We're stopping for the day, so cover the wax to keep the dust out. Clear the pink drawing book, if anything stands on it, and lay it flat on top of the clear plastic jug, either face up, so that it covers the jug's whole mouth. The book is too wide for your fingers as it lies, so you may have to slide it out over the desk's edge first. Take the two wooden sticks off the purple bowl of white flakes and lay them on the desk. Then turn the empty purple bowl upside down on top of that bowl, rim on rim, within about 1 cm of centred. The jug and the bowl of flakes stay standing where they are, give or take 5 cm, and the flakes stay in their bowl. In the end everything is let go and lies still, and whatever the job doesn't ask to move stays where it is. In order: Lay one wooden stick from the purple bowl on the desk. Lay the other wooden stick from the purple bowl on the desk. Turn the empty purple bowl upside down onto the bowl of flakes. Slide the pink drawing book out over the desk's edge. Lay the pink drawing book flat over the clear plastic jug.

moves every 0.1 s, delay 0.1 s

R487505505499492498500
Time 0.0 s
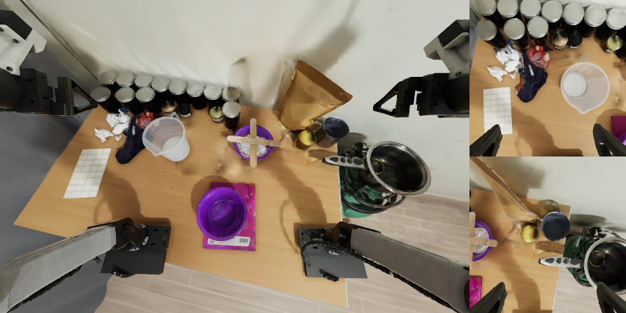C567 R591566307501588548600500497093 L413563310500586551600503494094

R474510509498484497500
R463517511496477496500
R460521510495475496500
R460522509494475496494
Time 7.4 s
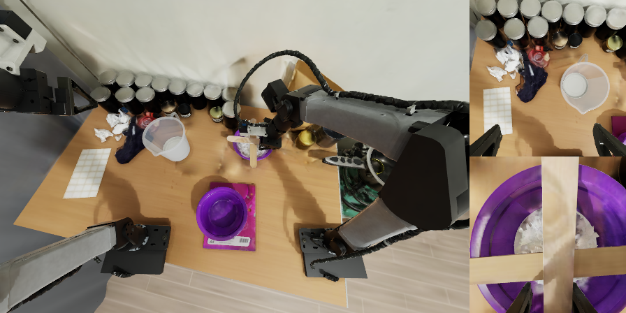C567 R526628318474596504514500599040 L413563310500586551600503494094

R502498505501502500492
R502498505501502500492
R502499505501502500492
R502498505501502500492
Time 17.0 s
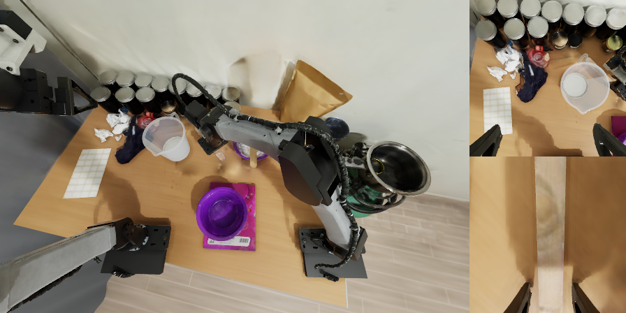C567 R478639322483596520579501562044 L413563310500586551600503494094

R527429508501517502500
R544440502499522500500
R551447500499525500500
R543459500500521500500
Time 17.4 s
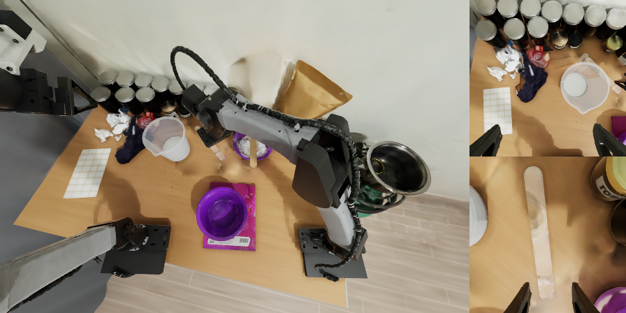C567 R483625323486596522586501552044 L413563310500586551600503494094

R543467497500522500500
R543472496500523500500
R536476496500518501500
R539472500502520502500
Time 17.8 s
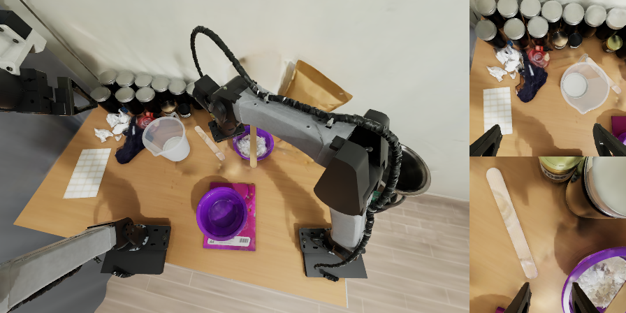C567 R495620322492597523594500534044 L413563310500586551600503494094

R542470501503522502500
R536473500503519502500
R537473500503519503500
R536476500504519503500
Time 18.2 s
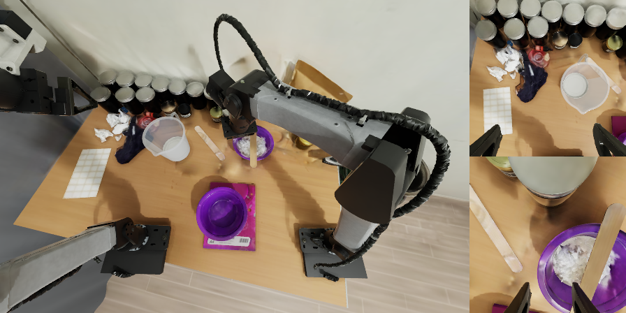C567 R505616322496597524599500516044 L413563310500586551600503494094

R536478499503518503500
R531483502505516503500
R525489502505513504500
R520494502505511503500
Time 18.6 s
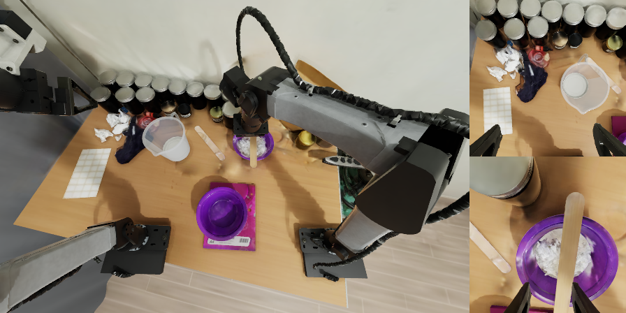C567 R514614321500597525600500501044 L413563310500586551600503494094

R515493504505509504500
R511489506506507504500
R508488504505505503500
R506488502504503502500
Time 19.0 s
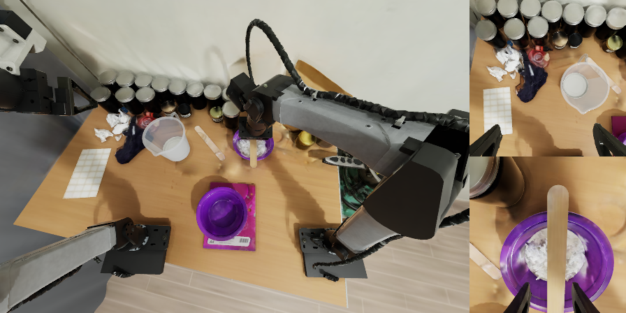C567 R517618321501597525600500494044 L413563310500586551600503494094

R505490500502502501500
R506492497501502500500
R506492497
R506492498
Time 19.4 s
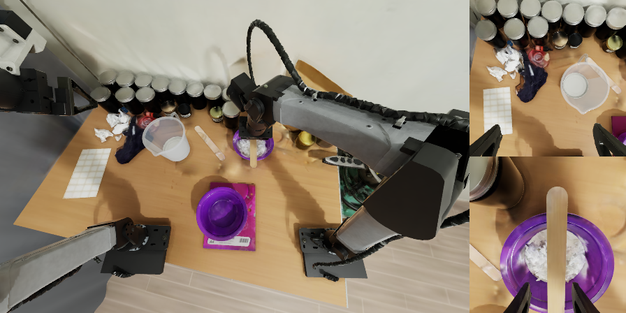C567 R517618321501597525600501494044 L413563310500586551600503494094

R507492498
R507492498
R507492499
R507492499
R507492499
R506492499
R506492499
R507492498
R507492499
R507492499
R507491499
R506491499
R506500502502501500500
R506509506503500501500
R506515506
R505516506503500501500
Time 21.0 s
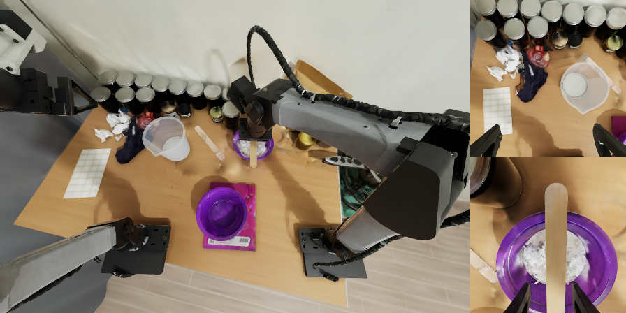C567 R518621321501597525600501493044 L413563310500586551600503494094

R503513507503500502500
R503512506
R503510505
R503508504
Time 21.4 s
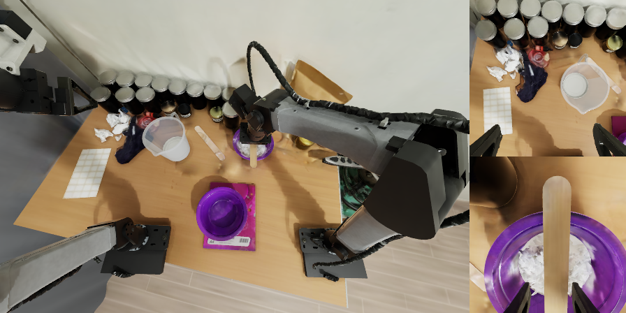C567 R518625321500596527600502494044 L413563310500586551600503494094

R504505501500500499500
R505503498499501498500
R506501497
R506500498
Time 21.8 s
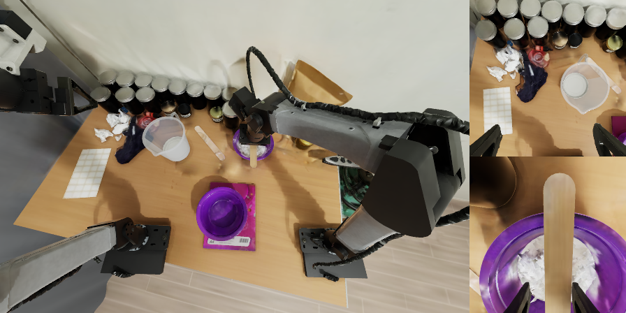C567 R518627321500596527600502494044 L413563310500586551600503494094

R506500499500501499495
R506499499500501499495
R506500498499501498492
R506499499499501499492
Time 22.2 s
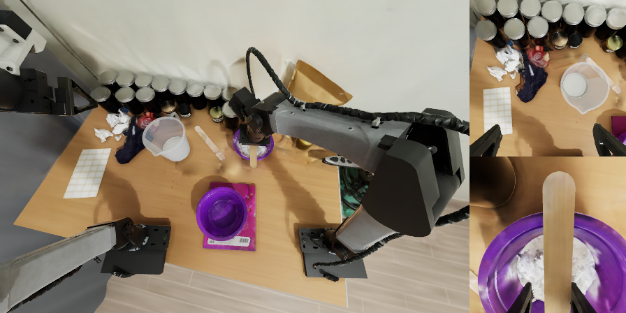C567 R518628321500596527600502494039 L413563310500586551600503494094

R507499499500501499492
R506499499500501499492
R506499499500501499492
R506498499500501499492
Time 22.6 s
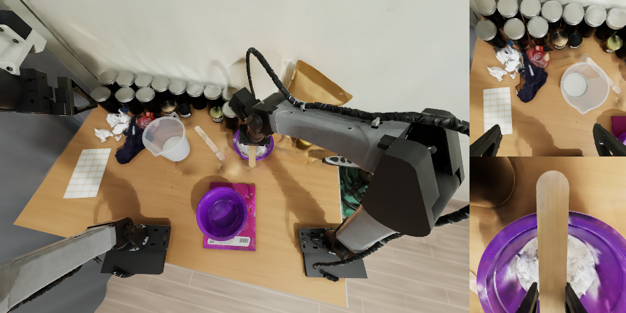C567 R518628321500596526600502494027 L413563310500586551600503494094

R506498499500501499492
R506498499500501499492
R506498499500501499495
R506498499500501499506
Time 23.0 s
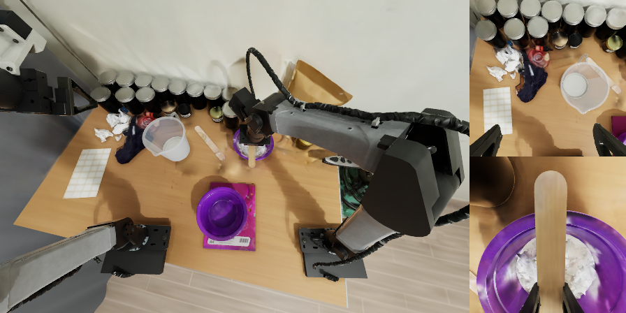C567 R518628321500596526600502494024 L413563310500586551600503494094

R503484501502500500500
R500470504504500502500
R500459504504500502500
R499448504504500503500
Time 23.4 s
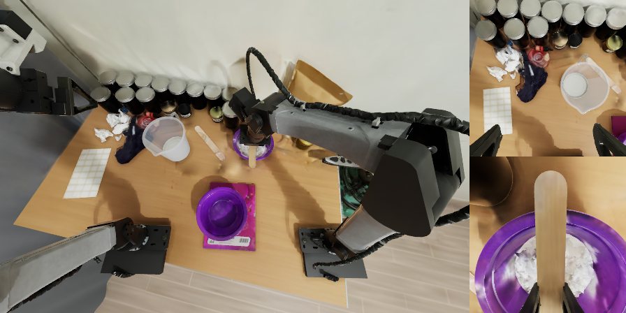C567 R518627321501597526600501494024 L413563310500586551600503494094

R499457504504500503500
R502472500502500501500
R504488498
R504495498499500499500
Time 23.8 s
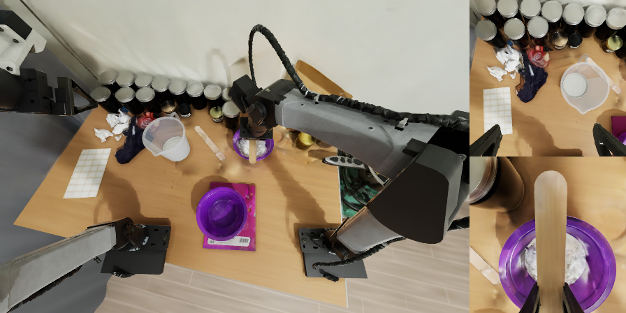C567 R518619321500596527600502494024 L413563310500586551600503494094

R502497500
R502497500
R502497500
R502497500
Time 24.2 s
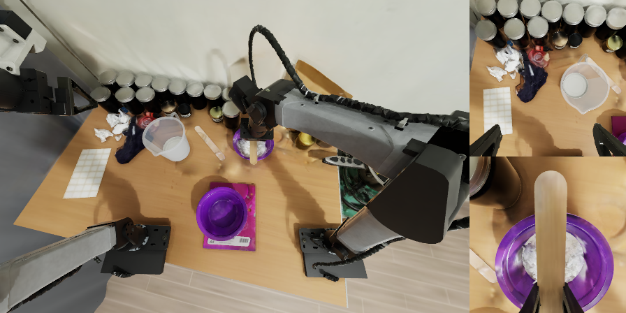C567 R518619321501596526600501494024 L413563310500586551600503494094

R501496501
R501495501
R501495501
R501495501
R501495501
R501495501
R501495501
R501495501
R501495501
R501495501
R500496501
R513490497
R526484493500500500500
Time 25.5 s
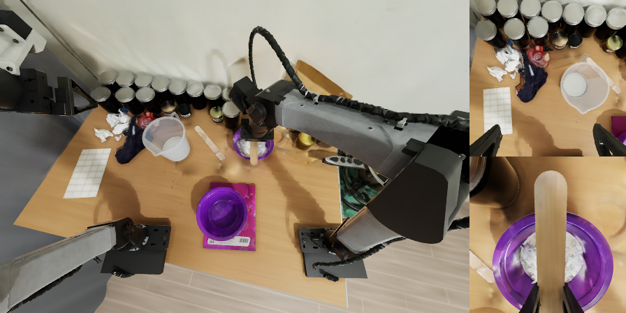C567 R519619320501597526600501494024 L413563310500586551600503494094

R534480490
R537486490502498502500
R537499487502495502500
R537509487502494503500
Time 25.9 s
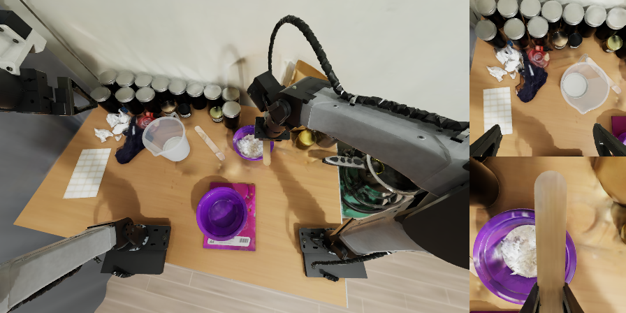C567 R531615317502596527600500492024 L413563310500586551600503494094

R530514489503494504500
R524516489504494505500
R520518488504494506500
R510513494504495506500
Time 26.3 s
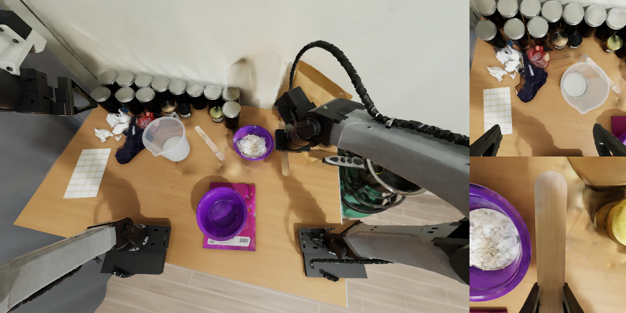C567 R546621310502596527600499494024 L413563310500586551600503494094

R507518498503496505500
R504522501504497504500
R506527499502498502500
R504521500502498502500
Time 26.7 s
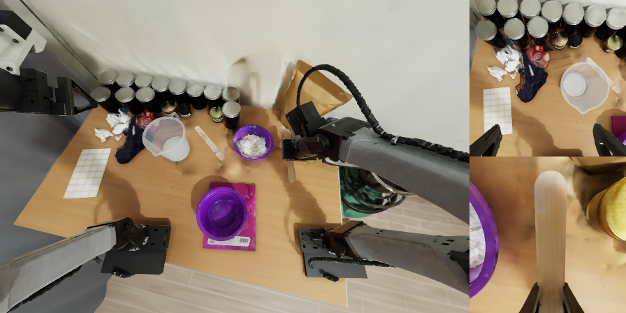C567 R552628306501596527600500496024 L413563310500586551600503494094

R498515506503498503500
R495514507503498503500
R494515506501499503500
R494516504
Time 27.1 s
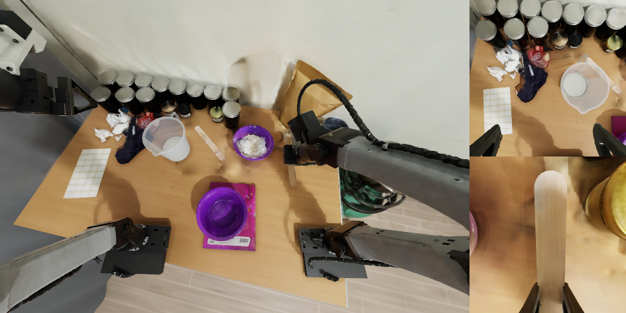C567 R554633305501596529600500496024 L413563310500586551600503494094

R495516503
R495515502
R495514502
R495512502
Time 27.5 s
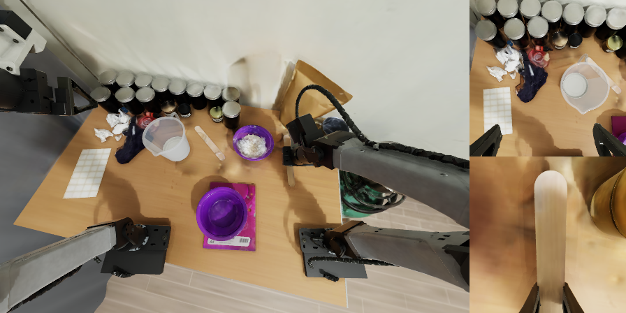C567 R553636306501596529600500496024 L413563310500586551600503494094

R495510499497499501500
R495508496496499501500
R495507497497499501500
R495506497497499501500
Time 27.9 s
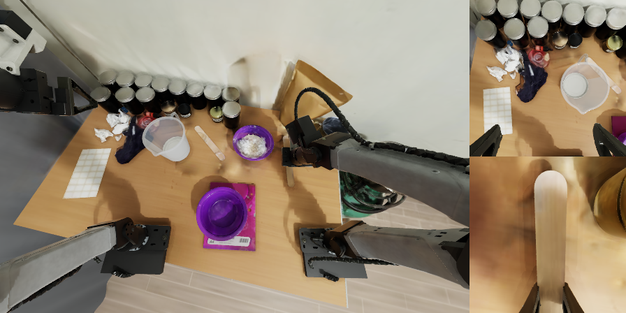C567 R554638306501596529600500496024 L413563310500586551600503494094

R495506497497499501500
R496506498
R496506498
R496506498
R495506498
R495506498
R496504498
R496502499
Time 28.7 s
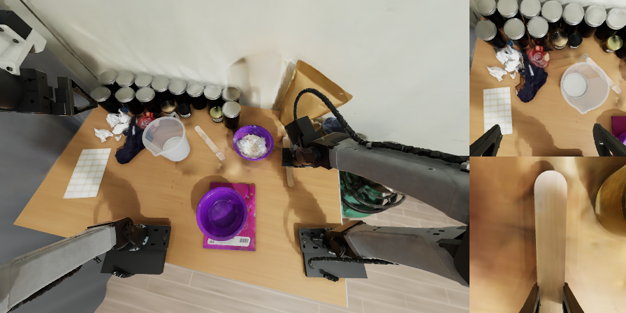C567 R554639305502596527600499496024 L413563310500586551600503494094

R496502499
R495502499
R495502499
R496502499
R496502499
R496502499
R495502499
R495502499
R496502499
R496502499
R496502500499500501521
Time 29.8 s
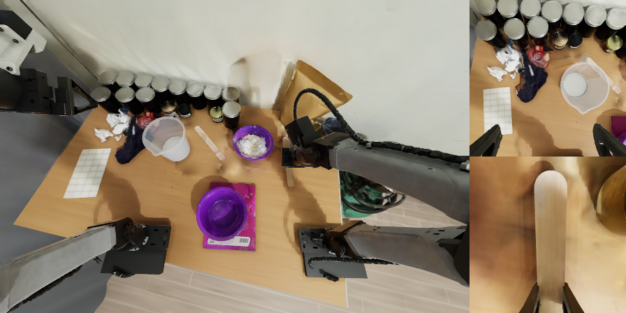C567 R553639305501596527600500496024 L413563310500586551600503494094

R496502500499500501521
R497502500499500501513
R497501500
R496501500
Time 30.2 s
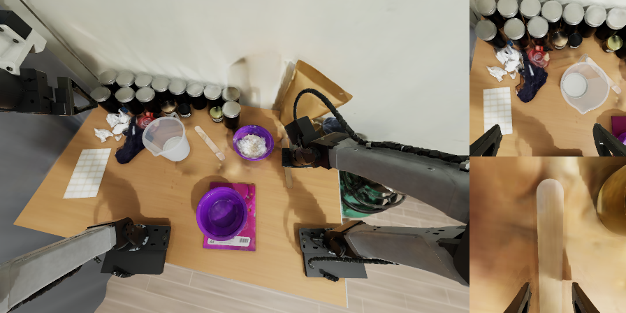C567 R553639305501596527600500496044 L413563310500586551600503494094

R496501500
R495479503501500502500
R493456507504500503500
R486452502502497510500
R480457495500495517500
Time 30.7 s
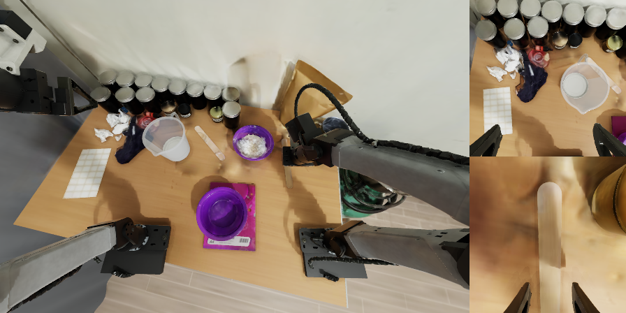C567 R553633306500596528600501496044 L413563310500586551600503494094

R477479478492492520500
R476494468487490522500
R472494470489489524500
R469491473492489527500
